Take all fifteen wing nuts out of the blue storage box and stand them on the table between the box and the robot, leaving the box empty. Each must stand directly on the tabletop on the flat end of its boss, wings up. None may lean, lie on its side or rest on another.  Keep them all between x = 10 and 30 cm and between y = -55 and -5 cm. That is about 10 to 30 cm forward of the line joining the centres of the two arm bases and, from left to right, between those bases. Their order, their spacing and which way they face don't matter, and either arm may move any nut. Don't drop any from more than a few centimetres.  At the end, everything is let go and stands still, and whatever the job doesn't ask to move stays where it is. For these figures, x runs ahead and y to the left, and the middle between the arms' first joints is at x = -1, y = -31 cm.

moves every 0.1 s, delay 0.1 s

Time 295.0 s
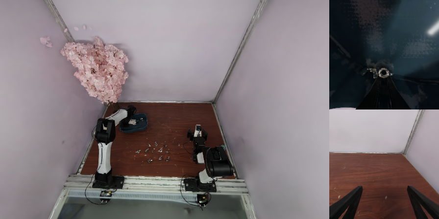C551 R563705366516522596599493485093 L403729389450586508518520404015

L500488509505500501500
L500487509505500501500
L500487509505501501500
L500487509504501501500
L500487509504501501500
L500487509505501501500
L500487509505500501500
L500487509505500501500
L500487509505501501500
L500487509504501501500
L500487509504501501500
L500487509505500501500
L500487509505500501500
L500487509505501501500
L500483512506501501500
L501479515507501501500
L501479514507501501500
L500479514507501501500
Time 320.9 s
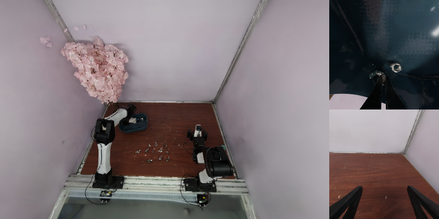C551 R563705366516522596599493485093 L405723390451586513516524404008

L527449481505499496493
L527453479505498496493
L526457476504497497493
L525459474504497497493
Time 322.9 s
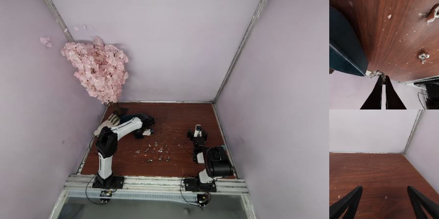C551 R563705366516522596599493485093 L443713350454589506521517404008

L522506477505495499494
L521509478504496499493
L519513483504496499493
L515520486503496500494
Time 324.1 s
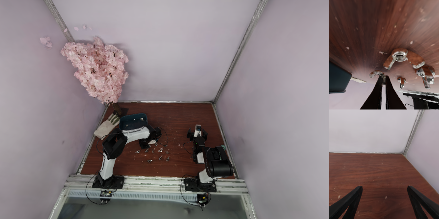C551 R563705366516522596599493485093 L451730341454589505526519405008

L503504499
L503504499
L503507499
L503509499
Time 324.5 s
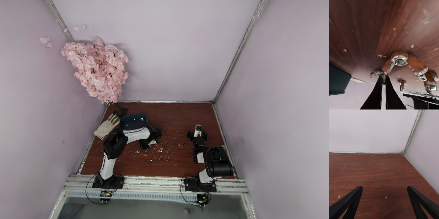C551 R563705366516522596599493485093 L451730341454588506525520405008

L503509499
L503509500
L503508499
L503508498
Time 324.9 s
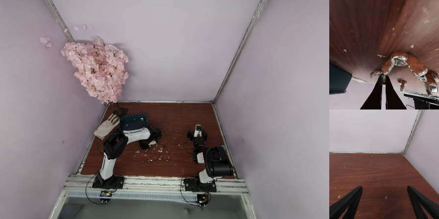C551 R563705366516522596599493485093 L451730341453588507524521405008

L503508498
L503508498
L503508498
L503508498
L503508498500499499514
L503508498500499499512
L503508498500499499509
L503504499
L502503499
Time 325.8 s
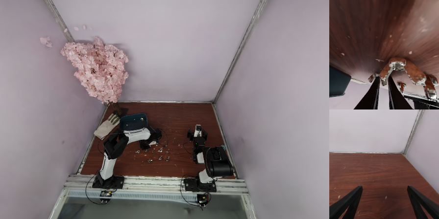C551 R563705366516522596599493485093 L451731341454589507525521405018

L502503499
L502503499
L502503499
L504497499
L506491499
L508480499
L509470499
L505460502500501500500
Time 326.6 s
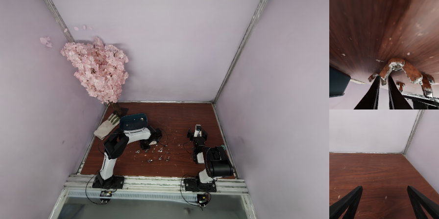C551 R563705366516522596599493485093 L453730341455589506526520406018

L499455503
L489455508499503501500
L483455513498505501500
L478455518498507500500
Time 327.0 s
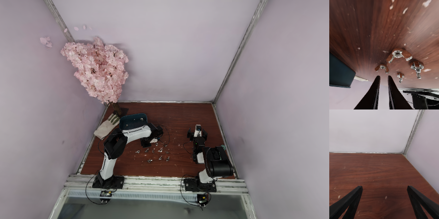C551 R563705366516522596599493485093 L453723343455589505525518405018

L475455522498508500500
L475456523498509500500
L475457524498510500500
L475458524499510500500
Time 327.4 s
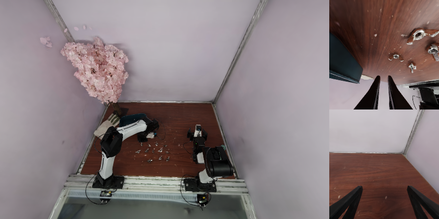C551 R563705366516522596599493485093 L447717351456590503521513403018

L474459524499511501500
L473460523499511501500
L473461524499511501500
L472465524498511502500
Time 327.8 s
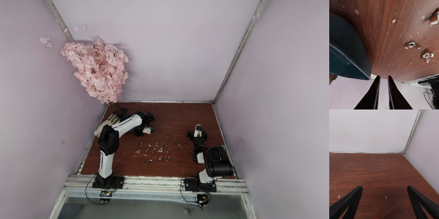C551 R563705366516522596599493485093 L440711359458591503515510402018

L472468524498512502500
L472473524497512503500
L471479523496512504500
L471484524495512504500
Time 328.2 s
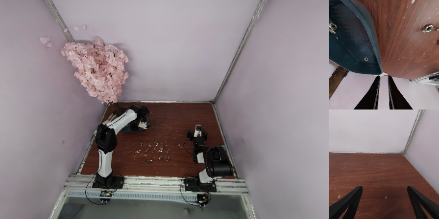C551 R563705366516522596599493485093 L433705368460591505507509401018

L471487524495511504500
L471488524496511504500
L472489524496511504500
L472491524496511504500
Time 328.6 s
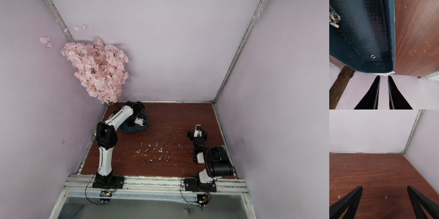C551 R563705366516522596599493485093 L425705377459591504500504400018

L473492525496511504500
L472495524496511505500
L474496522496511505500
L480494515497509504500
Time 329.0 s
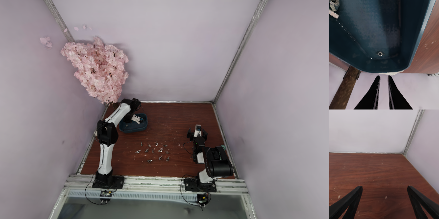C551 R563705366516522596599493485093 L417707385458591504492500400018

L485497511498507503500
L488499508500505503500
L490501509501504503500
L490502508501504503500
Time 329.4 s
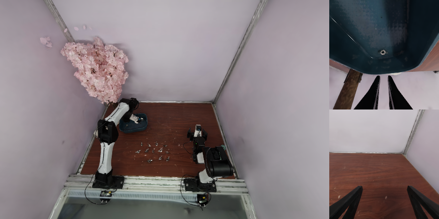C551 R563705366516522596599493485093 L414710388457590504487498401018

L491504505500503503500
L492504503500502502500
L493503502
L493502502
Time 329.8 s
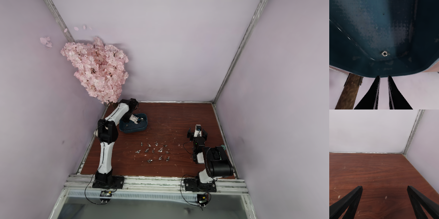C551 R563705366516522596599493485093 L413713389457590504485498401018

L494502502
L495499502
L495496502
L496493501
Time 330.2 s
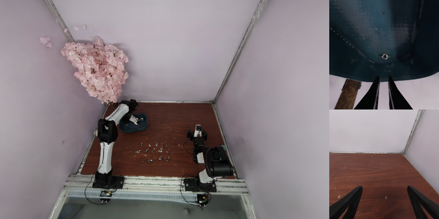C551 R563705366516522596599493485093 L412716389457590504485497401018

L495492501
L495492500
L495492500
L495492500
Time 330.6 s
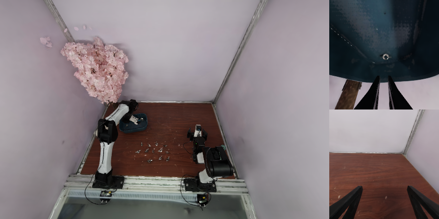C551 R563705366516522596599493485093 L412716390457590505485498401018

L496492500
L496492500
L496492500
L496492500
L496492500
L496492500
L496492499
L497492499
L497493499
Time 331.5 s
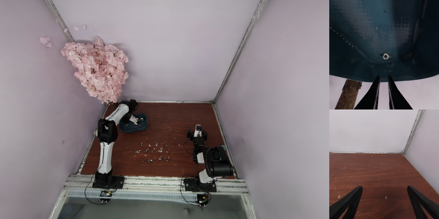C551 R563705366516522596599493485093 L412716390456590505485498401018

L497492499
L497493499
L497493499
L497493499
L497493499
L497493499
L498493499
L499493499
L499494499
L500494500
